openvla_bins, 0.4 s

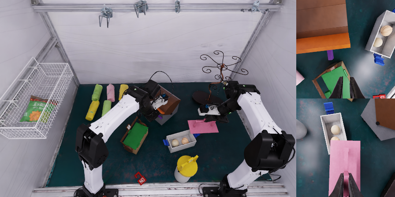R 299 109 801, -49 54 69, -7 -81 58, 8. L 24 93 817, 28 44 85, 59 62 -52, 13. Camera 875, 0 -65 -76

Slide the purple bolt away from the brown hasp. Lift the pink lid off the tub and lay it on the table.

165 123 142 134 148 152 0 160 142 132 125 137 155 54
